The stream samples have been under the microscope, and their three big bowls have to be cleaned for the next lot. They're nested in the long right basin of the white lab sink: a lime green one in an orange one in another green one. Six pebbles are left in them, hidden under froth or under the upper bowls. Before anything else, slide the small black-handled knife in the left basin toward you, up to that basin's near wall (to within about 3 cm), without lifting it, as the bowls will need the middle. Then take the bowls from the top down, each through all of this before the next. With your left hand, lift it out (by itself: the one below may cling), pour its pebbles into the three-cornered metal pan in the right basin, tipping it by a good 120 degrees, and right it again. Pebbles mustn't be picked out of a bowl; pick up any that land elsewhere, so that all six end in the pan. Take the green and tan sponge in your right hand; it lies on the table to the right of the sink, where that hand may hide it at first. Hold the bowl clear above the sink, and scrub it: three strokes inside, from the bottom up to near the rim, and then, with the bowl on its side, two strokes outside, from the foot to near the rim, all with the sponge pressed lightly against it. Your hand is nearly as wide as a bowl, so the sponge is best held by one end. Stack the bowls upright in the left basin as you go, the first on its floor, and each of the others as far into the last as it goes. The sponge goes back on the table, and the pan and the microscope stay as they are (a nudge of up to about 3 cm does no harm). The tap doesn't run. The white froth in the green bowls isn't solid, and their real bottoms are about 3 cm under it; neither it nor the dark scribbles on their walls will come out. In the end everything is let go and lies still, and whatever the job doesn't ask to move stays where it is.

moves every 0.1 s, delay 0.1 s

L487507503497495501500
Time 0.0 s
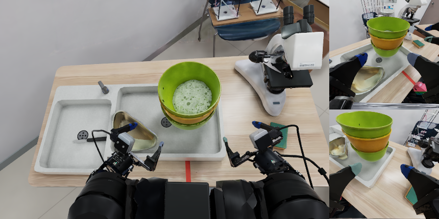C564 R541669306457535583587491548101e567631211 L471659304560523576579498439102e434632213

L474516505493489501500
L474516505493489501500
L473516504493489501500
L469518504492488502500
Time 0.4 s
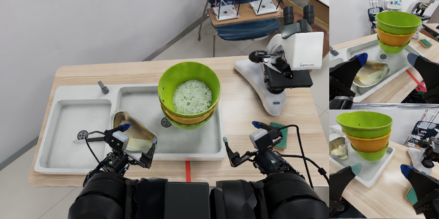C564 R541669306457535583587491548101e567631211 L462664306550529582586495449102e435632213

L473516503493489502500
L472515502493489501500
L468517503492488501500
L471515503493489501500
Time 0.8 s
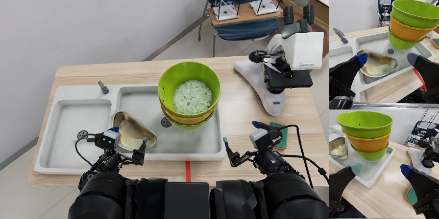C564 R541669306457535583587491548101e567631211 L450670308535539585593493464102e435632213

L472513502494489501500
L468515502493488501500
L471514501493490501500
L471513501493490501500
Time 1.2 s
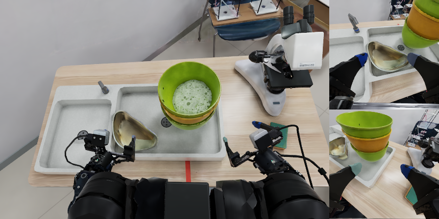C564 R541669306457535583587491548101e567631211 L440675309522547585597492479102e435633214

L467514501493488502500
L471512501494489502500
L472512500493489501500
L467513500492488500500
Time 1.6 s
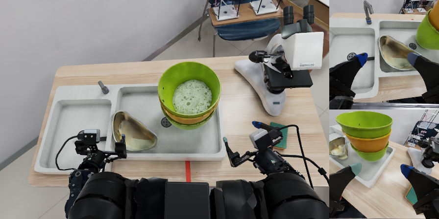C564 R541669306457535583587491548101e567631211 L427680309507556582600493497102e435635217

L471511500494490501500
L471511500494489501500
L467513499492488500500
L471509500493490501500
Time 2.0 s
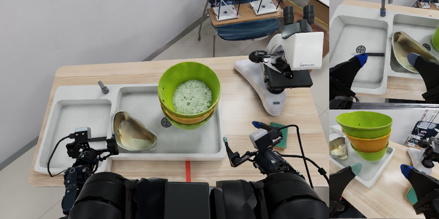C564 R541669306457535583587491548101e567631211 L416684309495563578599494511102e433637220

L471508499494490501500
L472509498494489500500
L472509498493490500500
L484505499496494500500
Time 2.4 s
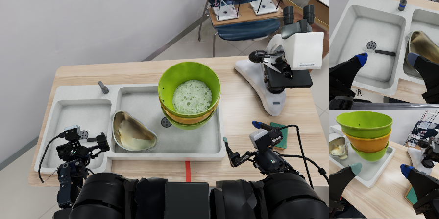C564 R541669306457535583587491548101e567631211 L406687309484569570597497525102e432638224

L487504499497495500500
L486505498496495500500
L486505498496495500500
L489504498497496500500
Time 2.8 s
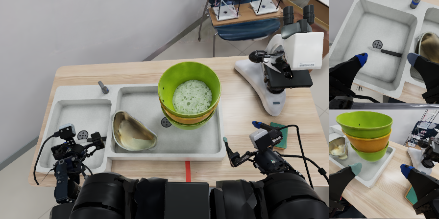C564 R541669306457535583587491548101e567631211 L400688310479572567595499531102e430639226

L491504498498496499500
L492503498498496499500
L492503498498497500500
L492503498498497500500
